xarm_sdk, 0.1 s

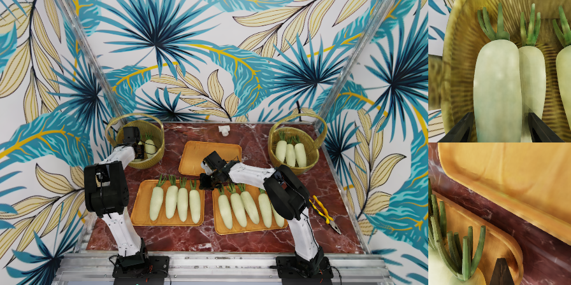R 316 94 19, 4 57 -82, 23 -81 -55, 0. L 473 446 73, 48 43 -77, 27 -90 -34, 61. Camera -100 37 889, 62 0 -79, 0 -100 1
right.set_servo_cartesian([316.2, 93.8, 18.6, -146.4, -9.2, 9.5])
right.set_gripper_position(0)
left.set_servo_cartesian([472.7, 445.6, 73.4, -156.0, -33.0, 2.9])
left.set_gripper_position(561)

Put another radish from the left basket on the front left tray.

right.set_servo_cartesian([306.4, 78.2, -4.8, -150.8, -5.9, 9.7])
left.set_servo_cartesian([476.0, 447.8, 75.4, -155.2, -33.2, 2.4])
left.set_gripper_position(560)
